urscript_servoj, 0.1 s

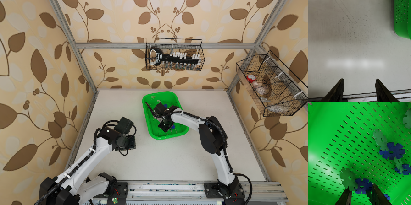R joints 42 127 100 -53 10 -9, 369 -15 34, 24 0 -97, 74 -65 18, 31. L joints -27 62 50 -60 2 -33, 197 200 131, 24 -17 -96, 8 -98 19, 50. Camera -114 63 882, 64 0 -77, 0 -100 0
servoj([0.7278, 2.2203, 1.7502, -0.9171, 0.1687, -0.1508]) # right
rq_move(170) # right
servoj([-0.4635, 1.0903, 0.8813, -1.0549, 0.0416, -0.5725]) # left
rq_move(119) # left

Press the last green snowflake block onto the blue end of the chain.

servoj([0.7259, 2.2179, 1.7536, -0.9172, 0.1632, -0.1505]) # right
rq_move(76) # right
